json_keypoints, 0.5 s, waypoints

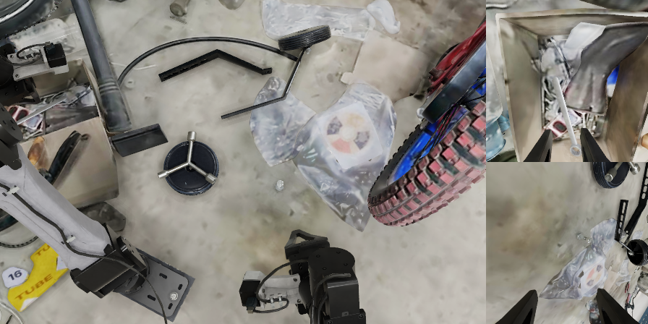R 161 -56 142, 45 38 -81, 62 52 59, 61. L 205 533 116, 10 -8 -99, -66 -75 -1, 30. Camera 90 17 851, 23 11 -97, 45 -89 0
{"right": {"points": [107.6, -101.9, 238.6, 136.5, -76.9, 118.0, 186.4, -35.1, 165.5]}, "left": {"points": [192.9, 543.1, 235.0, 189.1, 514.8, 115.9, 221.8, 552.1, 116.3]}}

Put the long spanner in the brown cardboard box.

{"right": {"points": [107.6, -102.0, 238.6, 136.7, -76.7, 118.2, 186.1, -35.3, 165.2]}, "left": {"points": [189.5, 535.2, 276.9, 184.5, 504.7, 158.3, 217.1, 542.0, 157.7]}}
